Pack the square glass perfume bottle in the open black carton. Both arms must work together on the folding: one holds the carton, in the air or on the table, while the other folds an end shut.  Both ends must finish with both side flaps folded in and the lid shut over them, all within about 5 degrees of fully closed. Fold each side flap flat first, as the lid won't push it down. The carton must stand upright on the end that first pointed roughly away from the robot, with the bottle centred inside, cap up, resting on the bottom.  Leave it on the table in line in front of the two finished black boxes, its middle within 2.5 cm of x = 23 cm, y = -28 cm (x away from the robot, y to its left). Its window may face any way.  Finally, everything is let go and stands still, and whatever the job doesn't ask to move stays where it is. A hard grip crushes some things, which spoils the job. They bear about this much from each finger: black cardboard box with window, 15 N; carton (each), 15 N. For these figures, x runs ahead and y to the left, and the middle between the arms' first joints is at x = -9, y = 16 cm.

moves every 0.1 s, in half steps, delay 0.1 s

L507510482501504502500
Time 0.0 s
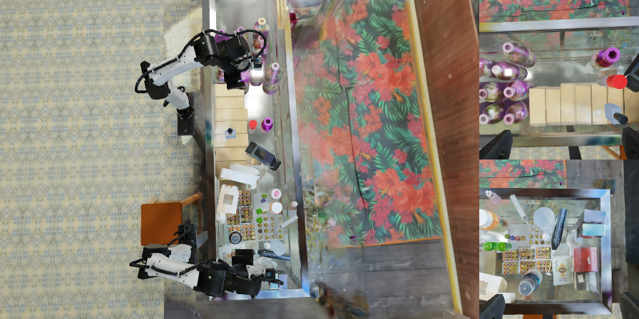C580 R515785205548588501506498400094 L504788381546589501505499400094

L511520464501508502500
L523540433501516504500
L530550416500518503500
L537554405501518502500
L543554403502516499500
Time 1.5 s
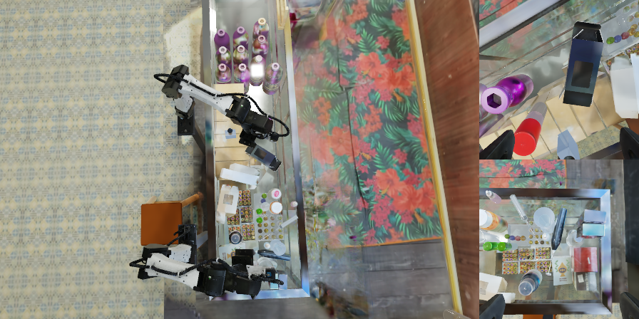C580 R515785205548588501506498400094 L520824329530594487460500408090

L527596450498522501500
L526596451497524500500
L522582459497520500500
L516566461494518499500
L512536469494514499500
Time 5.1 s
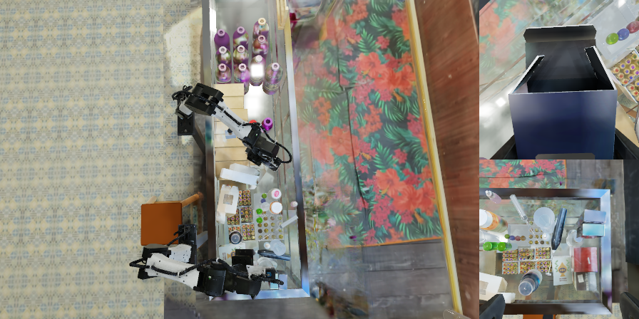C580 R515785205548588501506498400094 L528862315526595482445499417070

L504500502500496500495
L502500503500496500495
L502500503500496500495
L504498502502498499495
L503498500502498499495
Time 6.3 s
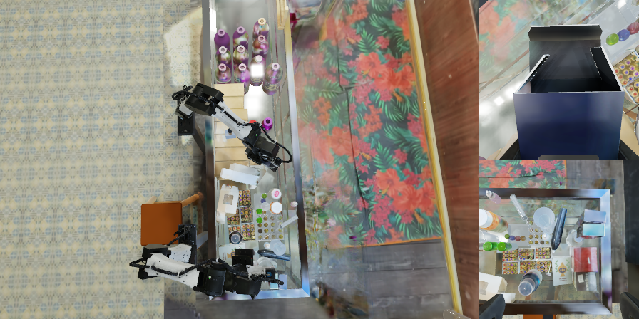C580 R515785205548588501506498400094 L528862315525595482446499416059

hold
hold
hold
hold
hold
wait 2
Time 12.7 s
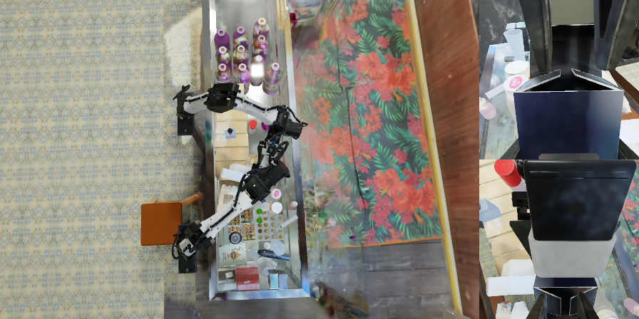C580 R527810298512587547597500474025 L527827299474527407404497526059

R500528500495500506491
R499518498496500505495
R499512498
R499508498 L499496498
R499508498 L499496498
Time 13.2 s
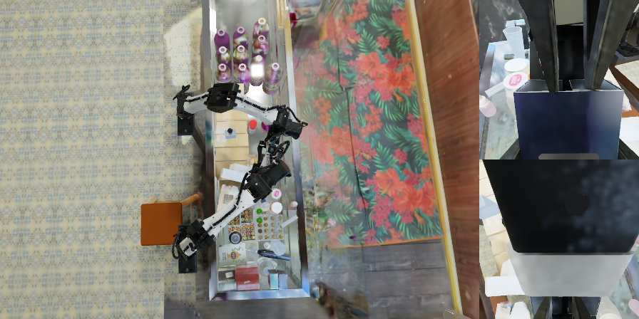C580 R527813298510588546597502474017 L528827300474528408404497526059

R499508498 L499496498
R499508498 L499496498
R495488496500500497500 L499496498
R490466493504500495500 L499496498
R486438488509500488500
R481410481514502482500
R479396481516500481500
R479386481518500477500
R485414474514500485500
R488444467508500494500 L500504500
R489460471 L500504500
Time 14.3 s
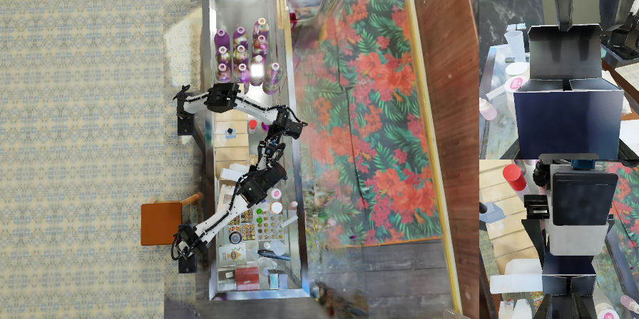C580 R525804296515585550597498474017 L528826299474526407404497526059

R489474466503500500500 L500504500
R484478465501498504500 L500504500
R481480464 L500504500
R481476467500498503500 L500504500
R482478469500496503500 L500504500
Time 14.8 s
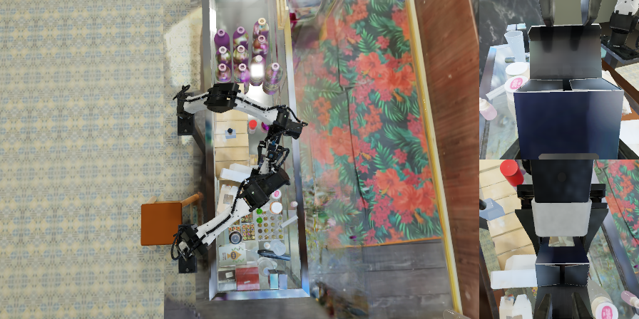C580 R526805293513586550596501473017 L528826299474526407404497526059

R479478468500496503500 L500504500
R482480469501496504500 L500504500
R482480469 L500504500
R481480474 L500504500
R480478480
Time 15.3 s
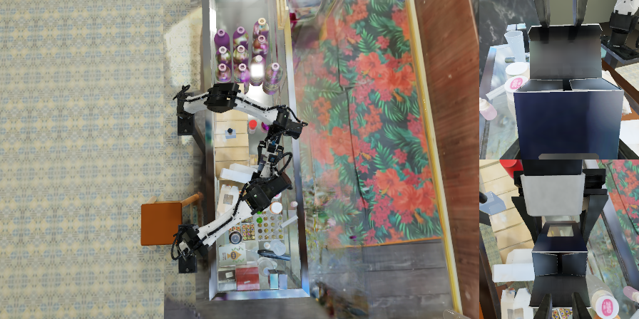C580 R527807290510586550596504474017 L528826299474526407404497526059

R480474483
R481472484
R481472484
R481472484
R484472485
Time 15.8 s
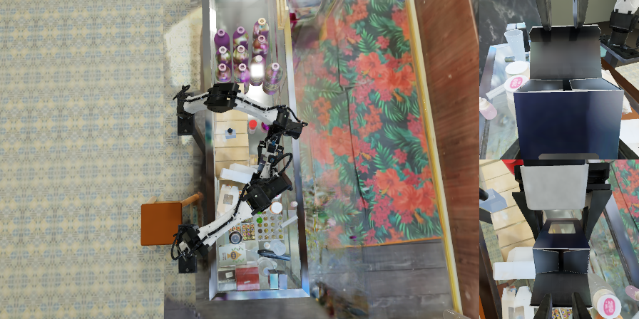C580 R526807289508587549597505475017 L528827299474527407404498526059

R486474488
R492484493
R499496498
R501506502
R504508502
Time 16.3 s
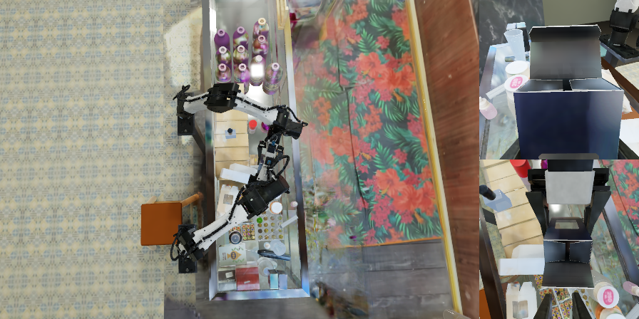C580 R524803287510586551597504475017 L528827299474527407404498526059

R504506502
R504506502
R504506502
R504506502
R504506502
R504506502
R504506502
R506514501497502502500
R508522501495502504500
R508526501494502505500
R507522500494502505500
R507520500494502502500
R508518497494502502500
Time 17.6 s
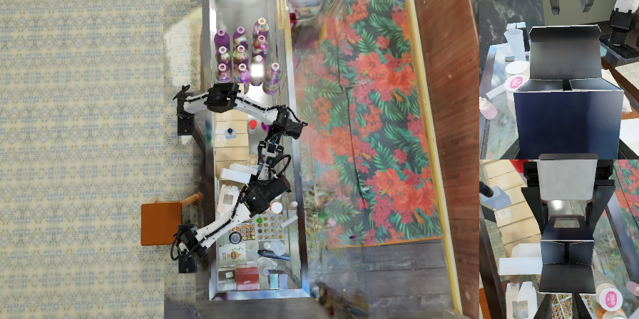C580 R524806288507587549597506475017 L528827299474527407404498526059

R508520497492504503500
R509522496492504503500
R506518495494504502500
R506512495494502499500
R505508494494504499500
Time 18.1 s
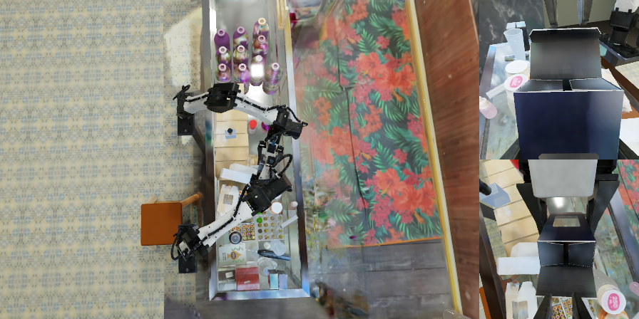C580 R525808288506587548597507475017 L528827299474527407404498526059

R505508494494504499500
R505508494494504499500
R505508494494504499500
R505508494
R505508496
R503506498
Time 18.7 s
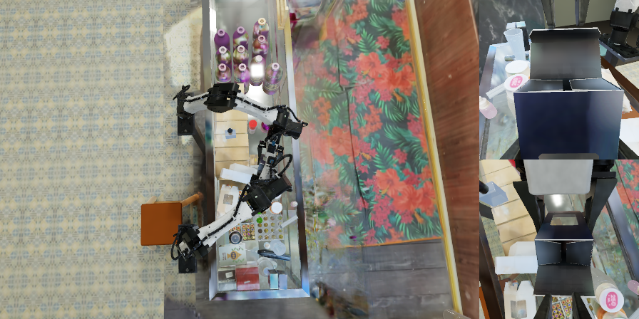C580 R525808287507588547597506475017 L528827299474527407404498526059

R502506499
hold
hold
hold
hold
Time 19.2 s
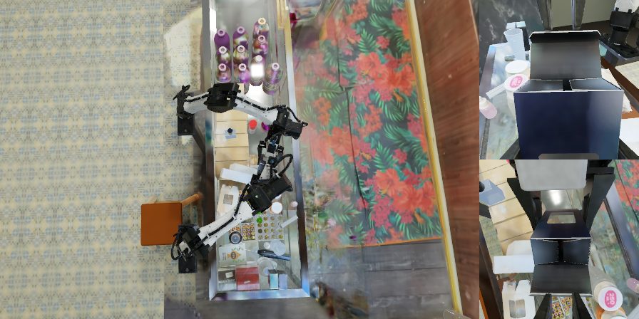C580 R526809287507589546596505474017 L528827299474527407404498526059

R493504490494500502500
R488508477488502504500
R483512470482502506500
R482512466482504506500
R488520477486502508500
R493528488487500510500
R499536496490500510500
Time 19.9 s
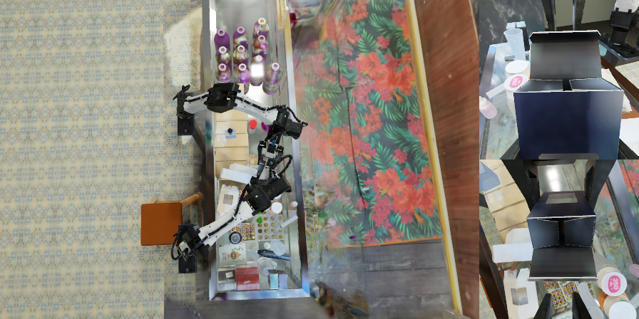C580 R524811283505592538596506471017 L528827299474527407404498526059

R502540499490500510500
R503512508501498504500
R502486516510498497500
R505472526518496494500
R506464538525494494500
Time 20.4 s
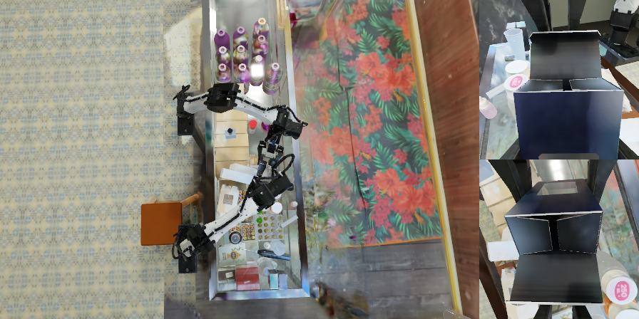C580 R525817283501594534595509471017 L528827299474527407404498526059

R507460550532492493500
R511456559538490491500
R514454562540488490500
R514454562540488490500
R511460552534490492500
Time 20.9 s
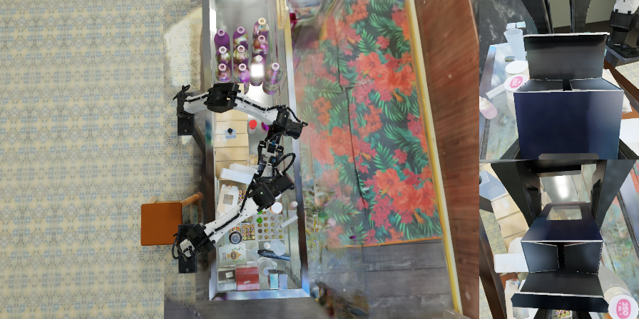C580 R526815289501590545596512474017 L528827299474527407404498526059

R509472543526492495500
R509484536522492496500
R509492533518494497500
R511498529514494499500
R510502527513494500500
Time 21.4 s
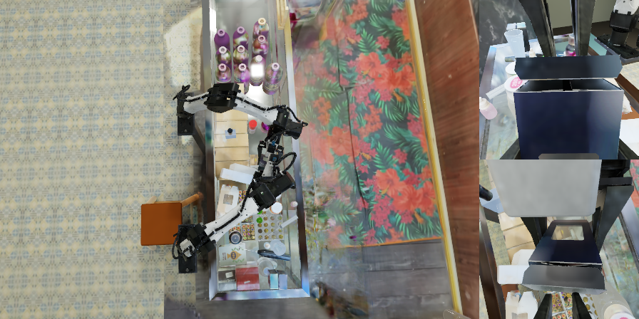C580 R526814292500586551596513477017 L528827299474527407404498526059

R511506524510496500500
R509498523512496499500
R508494521510496497500
R508494521510496497500
R508494521510496497500
R508494521510496497500
R508494521510496497500
R508494521510496497500
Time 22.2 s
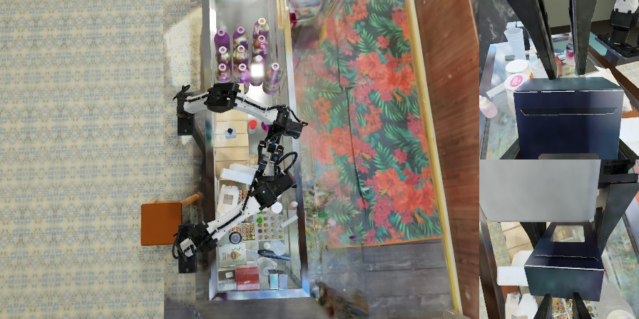C580 R527816293498586551596515477017 L528827300474528407403498526059

R508494517509496498500
R507494512508498497500 L496498495
R506492511505498496500 L495496494
R504492509504498495500 L495496494
R504492509504498495500 L495496494
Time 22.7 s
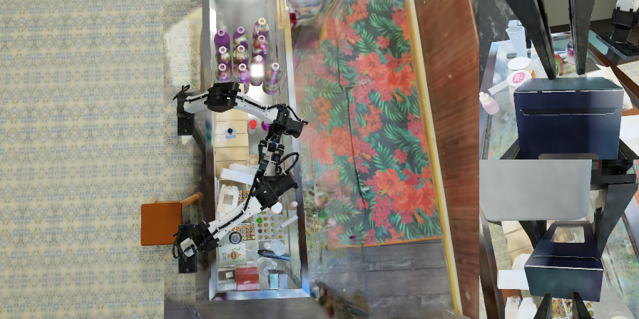C580 R528816294498584553596517478017 L528827301475528407403498525059

R504492509 L495496494
R504492509 L495496494
R503494508 L495496496
R501496504 L495496496
R496502498 L495498496
R492504496 L496498498
R492504496 L496498498
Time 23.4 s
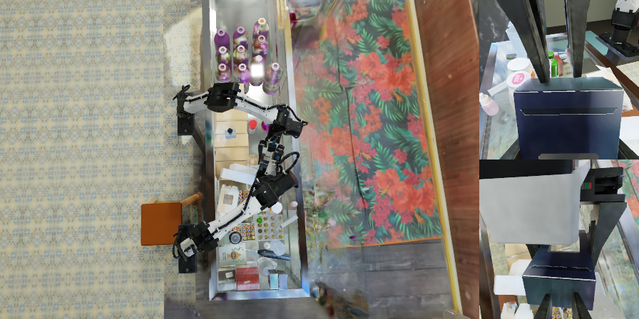C580 R529814295500583556597515479017 L528827300475528407403497525059

R494504495 L499496498
R494504495
R494504495
R494504495
R494504495
R494504495
R494504495
R495504496
R490492480492502499500
R485478464486506495500
R460464453482504489500
R438452444479504485500 L502496503
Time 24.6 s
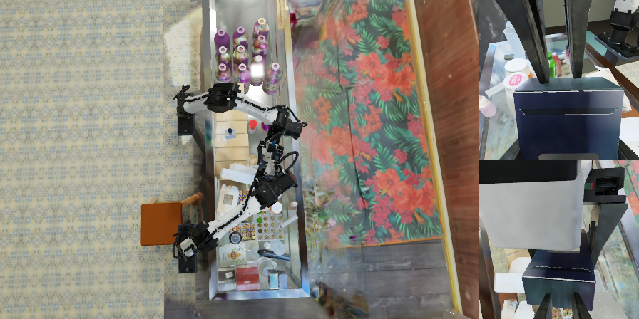C580 R528814294500584554597513478017 L527827299474527407404497526059

R407460459484496489500 L509496516506492511500
R393470477490490493500 L519500529515484524500
R391482494493488498500 L523496541527474547500
R396492505496488498500 L529490553536464565500
R413498520498490497508 L536478568547452590500
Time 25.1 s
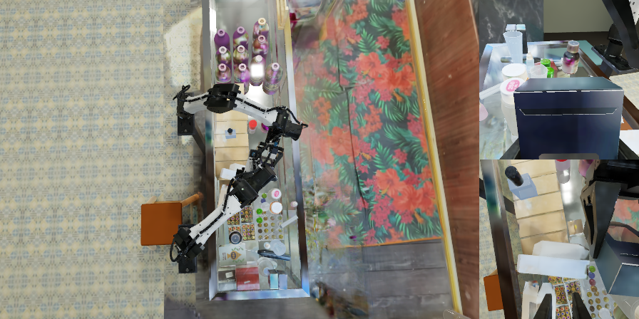C580 R508812294498589546599508489017 L527825299474523406404483523059

R425500533499492496508 L537470577554442607500
R454498552501494492508 L536466585559434620500
R474502562503498490500 L536466588560428628500
R498514571501500492506 L532468591558422632500
R516524582501502492505 L529472593556416636500
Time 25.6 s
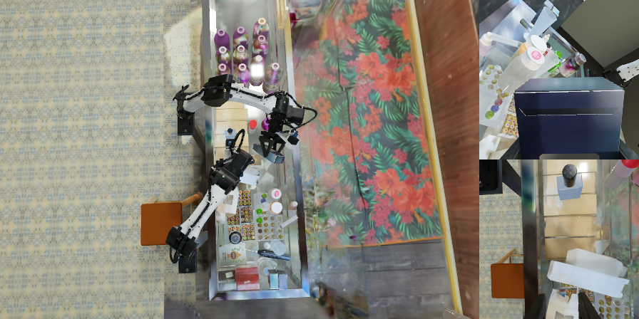C580 R489816304491591541600509504028 L533817310486530406437424485059

R528524589500504490510 L526474595550410635500
R528518589502504489508 L523474598547406634500
R529512590503504488510 L519472600540402632500
R528514589502502489507 L519470600538398629500
R530518587500502490510 L514474599533396625500
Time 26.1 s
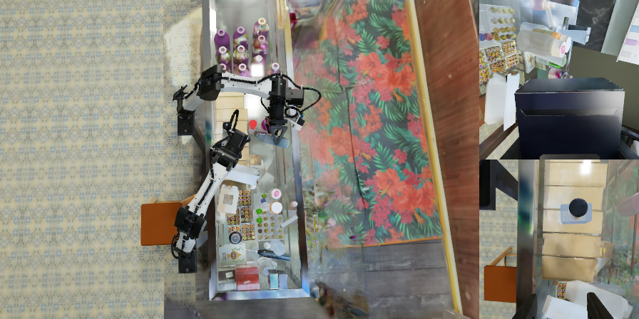C580 R488825322491592537599506510042 L536810323500543410526413459059

R528522581498502491507 L511474599529396620500
R521520559495504494507 L508480591527404604500
R519518539492504496500 L506484585524412589500
R518506511492506499500 L504492572523430568500
R520498493493508500500 L505496564524444552500
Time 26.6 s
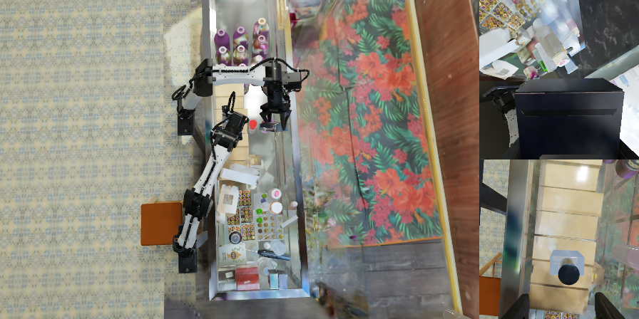C580 R489831340493592539599501515053 L537803334511553416589456484059

R519496479493510500500 L507500552524460532500
R520492480494510499500 L509504546523472518500
R522492483496510498500 L507512542523480508500
R522492483496510498500 L508510541522484503500
R518490487497508500500 L508510541522486499500
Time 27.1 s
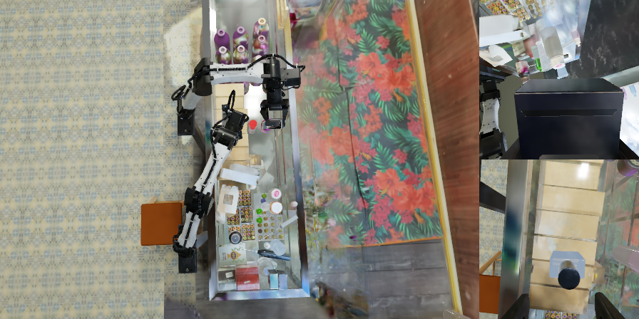C580 R489832340493593536599502515053 L537802336513556418597474497059

R516490491500506500500 L508508541523488498500
R514492495 L507508537520490497500
R509496496 L506506528518494497500
R503496498 L505508516513496498500
L502508509510498497500
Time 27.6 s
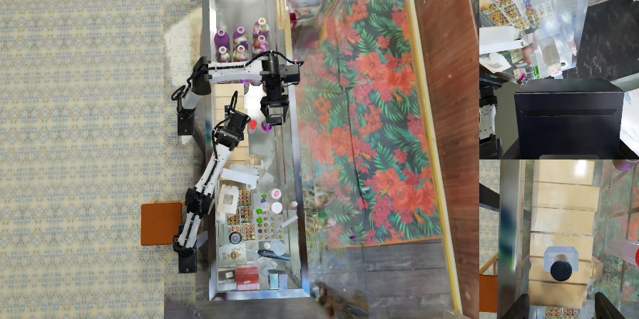C580 R491831339494593536599502512053 L537802340517561423597474500059

R497496500 L501506504507500500500
R497496500 L501504502
R498496501 L502504499
L502504499
L502502496
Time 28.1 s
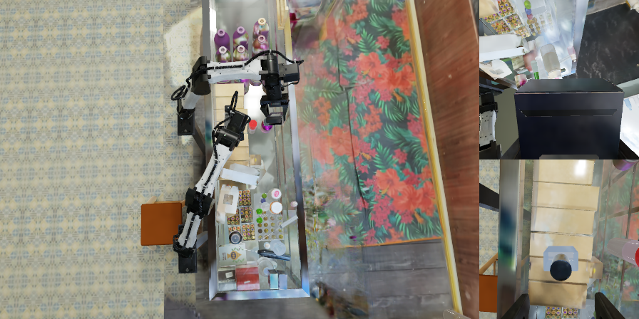C580 R491831339494593536599502512053 L537803342518565426597474500059

L502502496
L500504497
L500504497
L500506497
L500504497
L502504499
R502508513503502498496 L502504499
R505520526508504497500 L502504499
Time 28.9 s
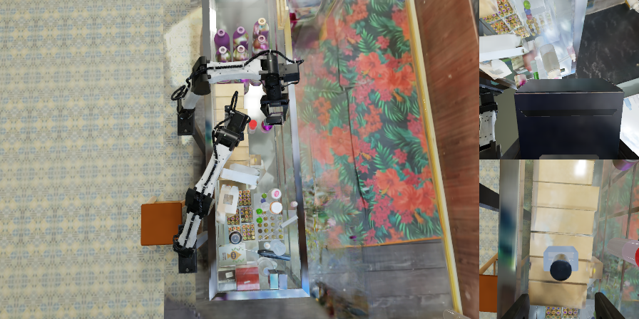C580 R491831339494593536599502512053 L538802342518565426596474500059

R504534529508504497492 L502504499
R506544528506506498494 L502504499
R503536525505504496500 L502504499
R503530528505502496494 L503504500
R502532526505502496494 L503504500
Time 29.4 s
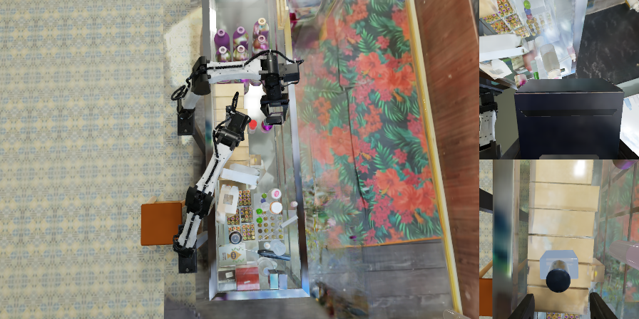C580 R492835341495593537599501510043 L538802342518565426596474500059

R501538524 L500504500
R501540522
R500540517499502498500
R500546513
R497552510494502499500
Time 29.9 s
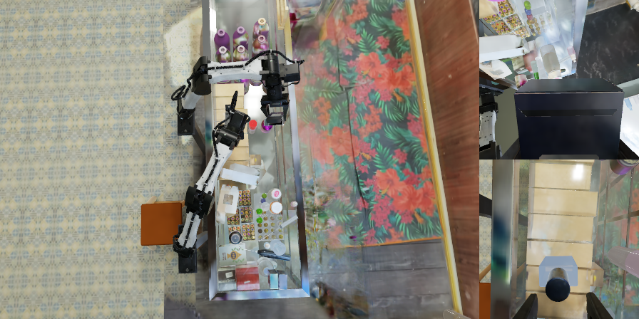C580 R492836342496592538600501510040 L538803342518565426597474500059

R496556508493500500500
R498546511
R498544511
R500542510
R500538510
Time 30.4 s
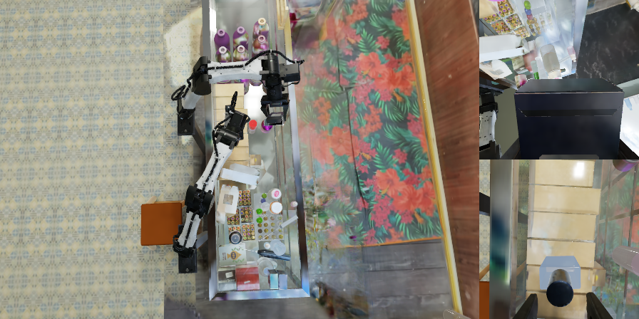C580 R491838342495593537600501510040 L538803342518565426597474500059

R500538510
R500538510
R500534510
R500522507
R501510504
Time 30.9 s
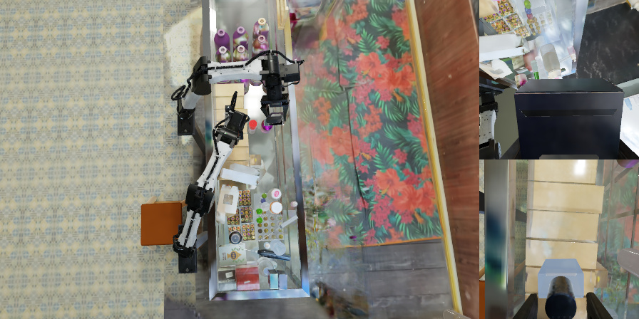C580 R491842343495593535599502510040 L538803342517564425597474500059

hold
hold
hold
hold
hold
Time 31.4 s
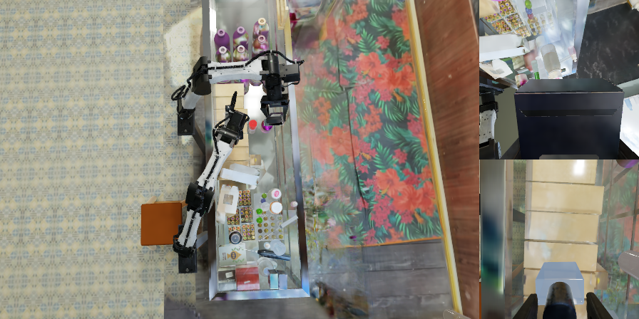C580 R491843343495593536600501510040 L538803342517564425597475500059

hold
R500496500
R500496500
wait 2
R500496500500500500461
R500496500500500500461
R500496500500500500479
R500496500500500500479
R500496500500500500479
R500496500
hold
R500474500504500499490
R501452502510500497490
R502422499515500494490
R501394494521502492490
R501382494523502491490
